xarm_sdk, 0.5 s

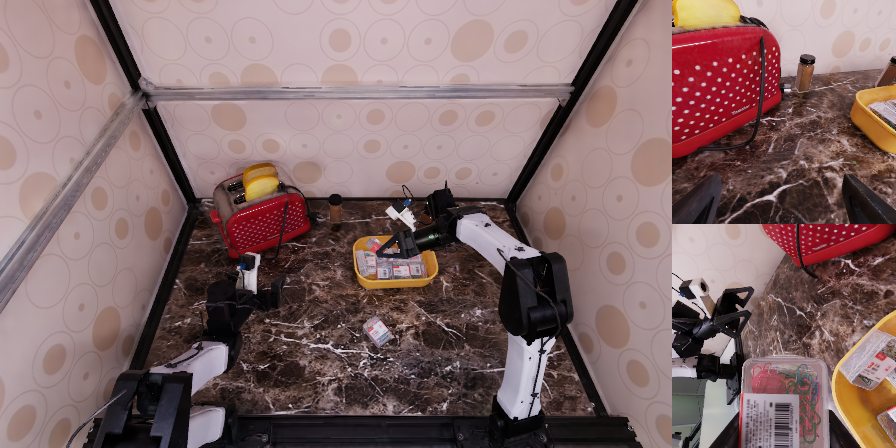R 389 -65 181, -5 90 -43, 57 -33 -75, 49. L 344 237 143, 90 -33 -29, -32 -95 8, 89. Camera -123 64 895, 65 -1 -76, 0 -100 0
right.set_servo_cartesian([388.6, -65.3, 180.9, -120.0, -29.8, 18.9])
right.set_gripper_position(440)
left.set_servo_cartesian([343.6, 237.1, 143.1, 164.9, -72.8, -4.1])
left.set_gripper_position(802)

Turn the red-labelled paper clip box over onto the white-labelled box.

right.set_servo_cartesian([370.4, -53.1, 220.1, -105.2, -22.3, 4.9])
right.set_gripper_position(340)
left.set_servo_cartesian([325.4, 178.2, 180.6, 132.0, -79.1, 12.2])
left.set_gripper_position(799)
